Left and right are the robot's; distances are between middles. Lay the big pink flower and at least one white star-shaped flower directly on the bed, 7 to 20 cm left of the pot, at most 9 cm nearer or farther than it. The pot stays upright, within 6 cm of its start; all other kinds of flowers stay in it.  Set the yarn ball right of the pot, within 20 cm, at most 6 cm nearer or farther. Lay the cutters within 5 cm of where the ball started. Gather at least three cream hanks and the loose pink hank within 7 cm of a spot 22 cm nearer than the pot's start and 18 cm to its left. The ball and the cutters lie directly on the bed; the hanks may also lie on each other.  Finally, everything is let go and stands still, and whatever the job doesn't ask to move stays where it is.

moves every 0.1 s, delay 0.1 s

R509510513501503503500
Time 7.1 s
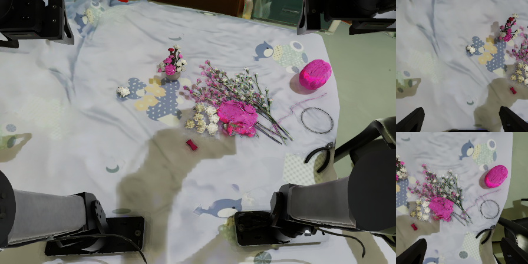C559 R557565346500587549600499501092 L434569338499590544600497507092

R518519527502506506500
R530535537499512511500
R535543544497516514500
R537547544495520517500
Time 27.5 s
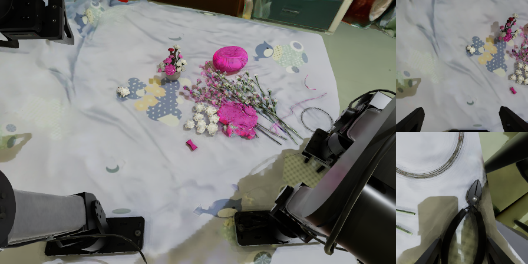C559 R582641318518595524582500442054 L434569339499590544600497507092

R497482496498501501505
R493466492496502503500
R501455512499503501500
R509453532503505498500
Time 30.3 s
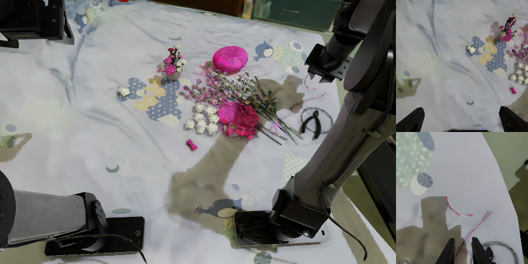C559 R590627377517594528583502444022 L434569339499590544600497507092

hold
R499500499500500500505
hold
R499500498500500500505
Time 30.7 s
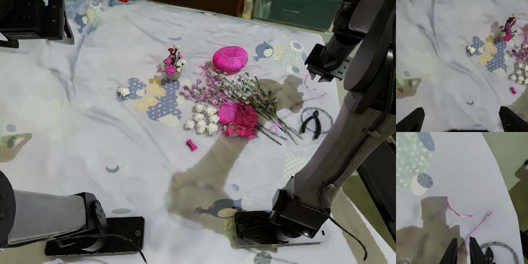C559 R590627377517594528583502444016 L434569339499590544600497507092

R499500498500500500505
hold
R499500498500500500505
R500501498
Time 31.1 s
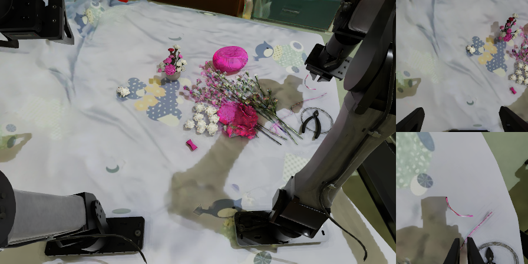C559 R590627377517594528583502444010 L434569339499590544600497507092

R500500498500500500505
R499501498500500500505
R499501498
R499500499500500500505
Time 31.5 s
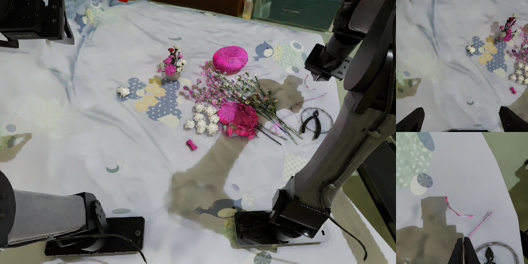C559 R590627377517595528583502444003 L434569339499590544600497507092

hold
R500498501500500500505
R501498501
R501498501
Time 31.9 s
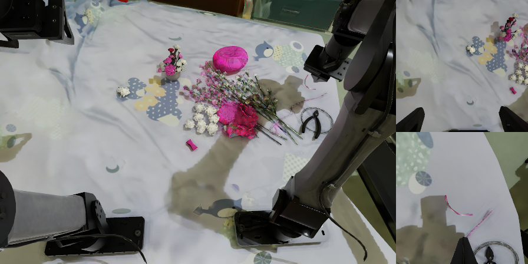C559 R590627376517595527583502444000 L434569339499590544600497507092

R496498481499495500540
R491497461498491500540
R487496438497488501540
R489489431498487501529
R493488440500490500520
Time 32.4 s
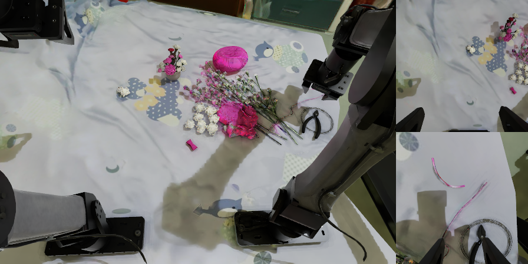C559 R587629361514596523586500449055 L434569339499590544600497507092

R493492448500493500506
R494497468499495501500
R494500483499496502500
R496500495499497502500
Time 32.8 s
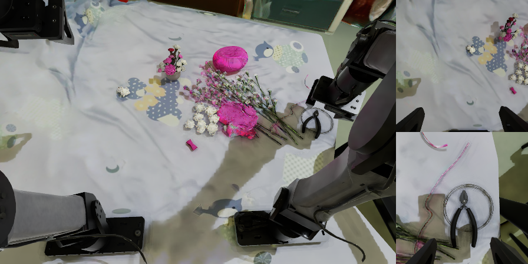C559 R586626346514596524588499453067 L434569339499590544600497507092

R496501496
R497500496
R497500495
R497500496
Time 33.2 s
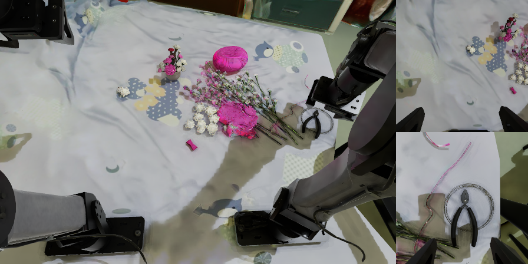C559 R585626346513596525589500454067 L434569339499590544600497507092

R498500497
R499500497
R499499498
hold
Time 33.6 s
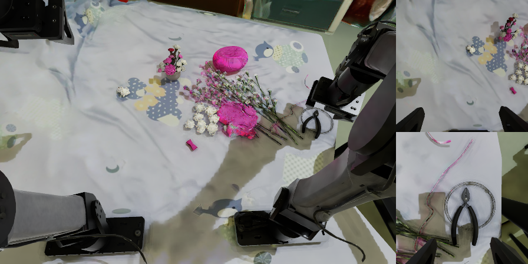C559 R585626346512596524589501455067 L434569339499590544600497507092

hold
hold
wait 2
R501511499501501499500
R501521498502502498500
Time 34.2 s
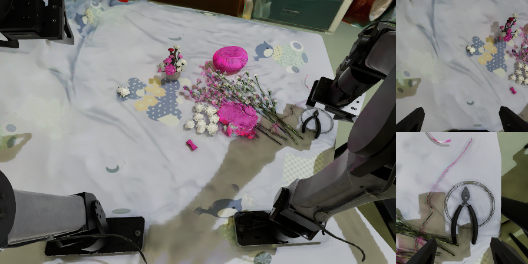C559 R585626345511596524589501455067 L434569339499590544600497507092

R500529497
R503528502503502497500
R507521508504502496500
R508518510504502497500
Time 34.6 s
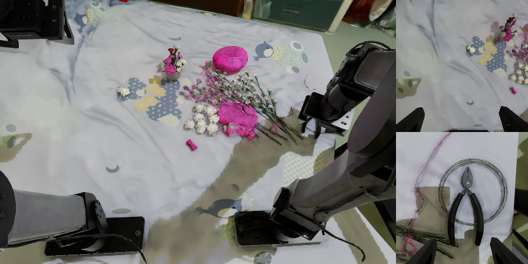C559 R582635340510597521589501455067 L434569339499590544600497507092

R507517508502502498500
R505518505500501499500
R505514504
R505511505
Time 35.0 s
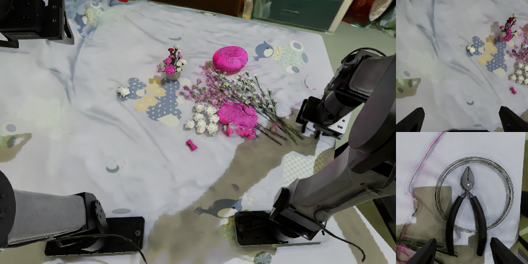C559 R582638340510597522589501455067 L434569339499590544600497507092

R506508506
R506508505
R505508505
R505508504
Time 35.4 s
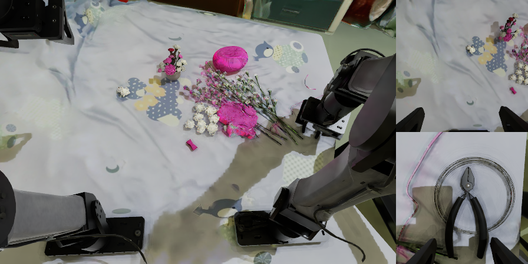C559 R582639341510597522589501455067 L434569339499590544600497507092

R504506504
R504503503
R503501502
hold
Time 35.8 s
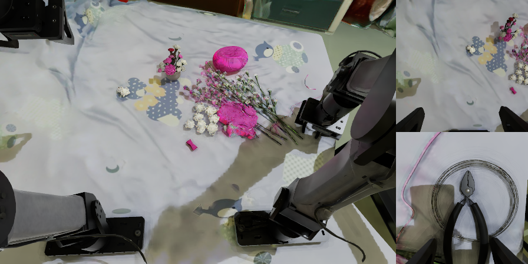C559 R583641342511597522589501455067 L434569339499590544600497507092

hold
hold
hold
R500500500500501500494
R501499502501500499494
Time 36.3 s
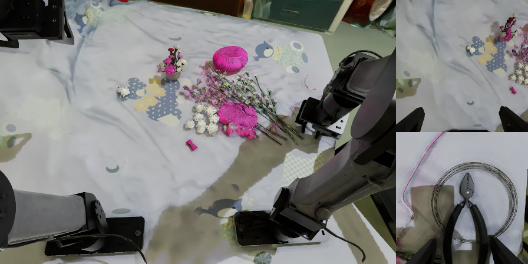C559 R583641342511597523589501455067 L434569339499590544600497507092

R501499501501500499488
R500499501501500499488
R500499501501500500488
R499500500500500500488
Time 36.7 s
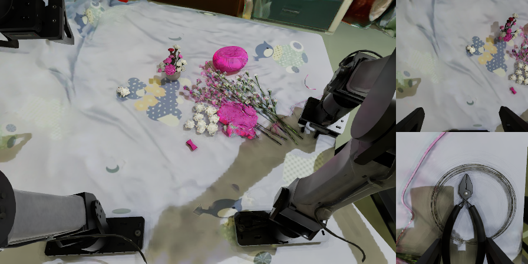C559 R583641342511597523589500455053 L434569339499590544600497507092

R499499500500500500494
R499499500500500500494
R499500500500500500494
R499500500500500500504
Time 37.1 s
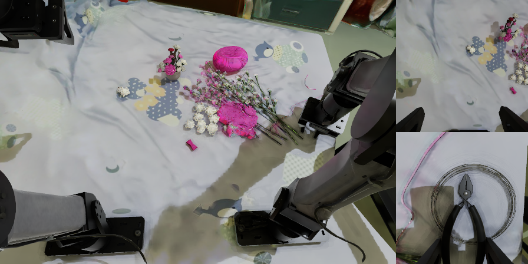C559 R583641342511597523589500455052 L434569339499590544600497507092

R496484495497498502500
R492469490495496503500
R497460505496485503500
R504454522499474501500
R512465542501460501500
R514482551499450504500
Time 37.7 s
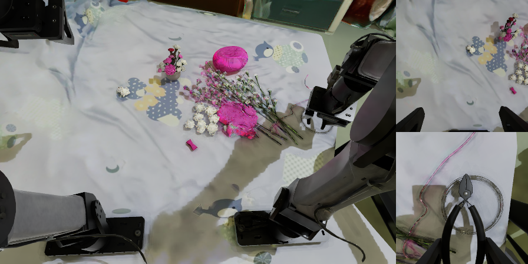C559 R585630347510597523594499466051 L434569339499590544600497507092

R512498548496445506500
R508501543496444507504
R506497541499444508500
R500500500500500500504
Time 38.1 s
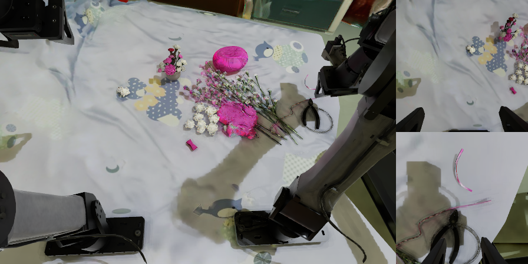C559 R594629366498597524599499512043 L434569339499590544600497507092

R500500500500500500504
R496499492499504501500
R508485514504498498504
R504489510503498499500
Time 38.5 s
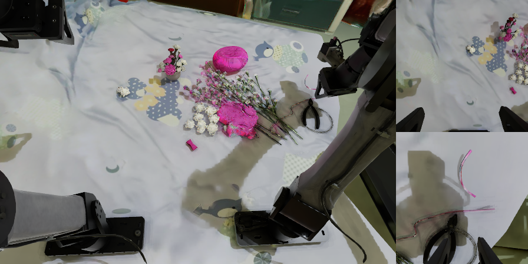C559 R593632365495598521599501517036 L434569339499590544600497507092

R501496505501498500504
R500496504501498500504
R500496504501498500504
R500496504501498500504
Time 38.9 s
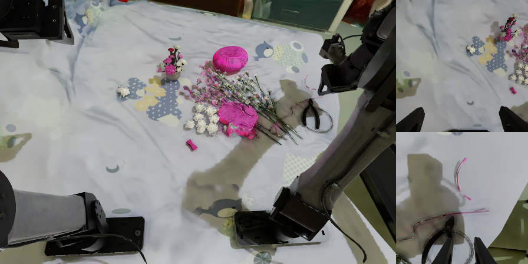C559 R594630367496597523599500517027 L434569339499590544600497507092

R500497503500498500504
R499500501500498501504
R498502499499499501504
R498503498499499501504
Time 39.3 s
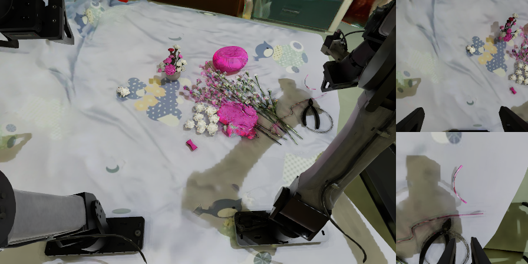C559 R596629368497597524598498518019 L434569339499590544600497507092

R497502498499500501504
R498501498499500501504
R498501498499500501504
R498501498499500501504
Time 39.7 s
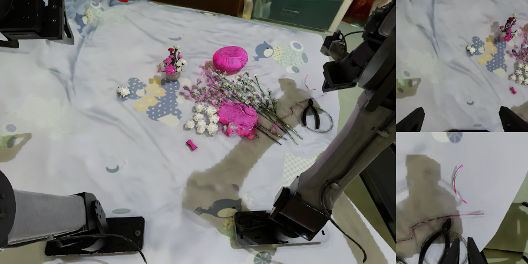C559 R595629368497597524598498518010 L434569339499590544600497507092

R498501498499500501504
R498501499499500501504
R499501499500500501504
R499500499500500501504
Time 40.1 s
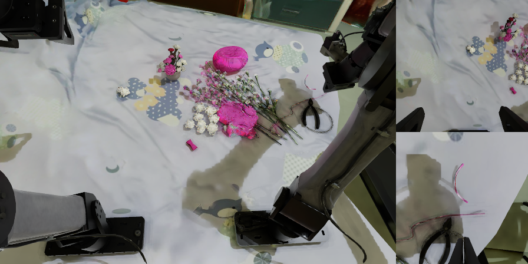C559 R595629368497597523598499518002 L434569339499590544600497507092

R499500500500500501504
hold
hold
hold
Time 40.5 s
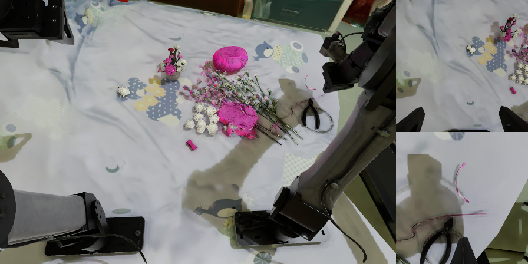C559 R595629368496597523598500519000 L434569339499590544600497507092

hold
R500497491507507497526
R499494481514513495526
R492495464514515496516
R494485461515515495500
R503480484515511493500
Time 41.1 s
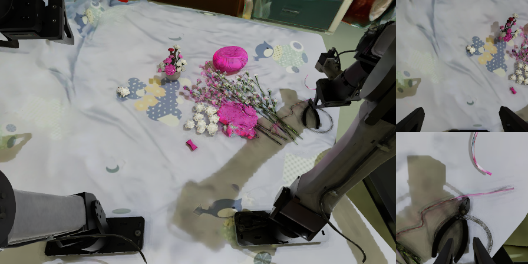C559 R589634355496597524599502511025 L434569339499590544600497507092

R506484499512507494500
R509488510509504495500
R507491508507503496500
R506492506506503497500
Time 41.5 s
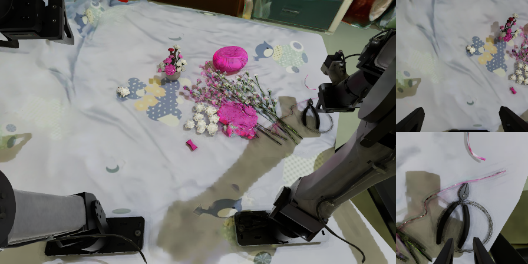C559 R589631352500595530600498506025 L434569339499590544600497507092

R506492506506503497500
R505493504505503497500
R503493502504502498500
R503495502503501498500
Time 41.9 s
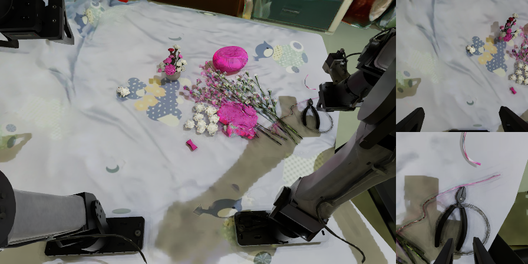C559 R590630353502594533600497504025 L434569339499590544600497507092

R502497501
hold
hold
hold
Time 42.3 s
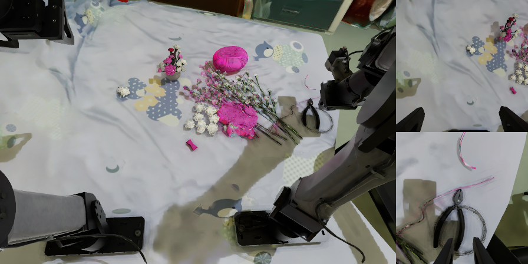C559 R591629354503594535600495503025 L434569339499590544600497507092

R499515501492497503500
R498528503484495505500
R500535506485495505500
R500537505489496503500
R496529498492496501500
R495523496493496501500
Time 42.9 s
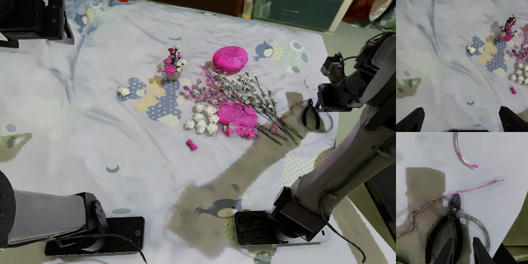C559 R592636356499596528600500504025 L434569339499590544600497507092

R495519496494496500500
R495518495494496500500
R495517495494496500500
R496516496494496500500
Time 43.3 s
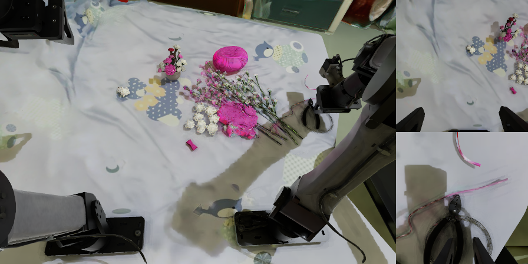C559 R592638356498596527600501504025 L434569339499590544600497507092

R496515496494496500500
R496515496494496500500
R496512496495497500500
R498506497497498500500
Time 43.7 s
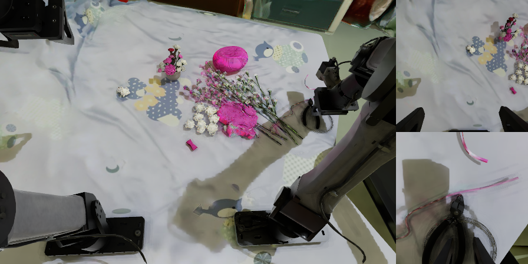C559 R591641355497597524600501506025 L434569339499590544600497507092

R500502498
R500501498
hold
hold
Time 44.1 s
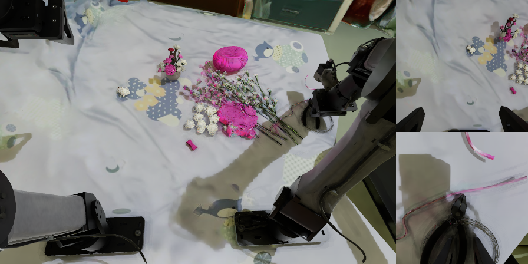C559 R591641355498597523600501507025 L434569339499590544600497507092

hold
R500500500500500500494
R500500501500500500494
R500500501500500500489
R499500501501500501489
